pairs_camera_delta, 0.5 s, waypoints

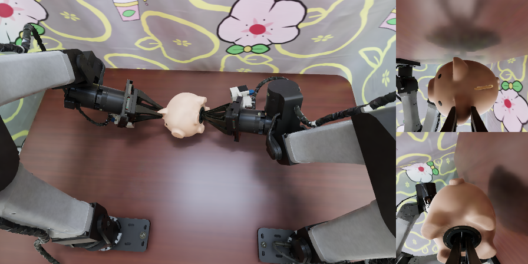R 22 -41 519, -93 -14 34, 18 62 76, 8. L -101 -51 518, 89 19 42, 1 -92 40, 19. Camera 560, -3 -38 -92

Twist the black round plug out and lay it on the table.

R: position x=-4 y=+0 z=+0 rotation rx=+0.0 ry=+0.5 rz=+0.2 grip=+1 | L: position x=+0 y=+0 z=+1 rotation rx=+0.3 ry=+0.5 rz=+0.7 grip=-19
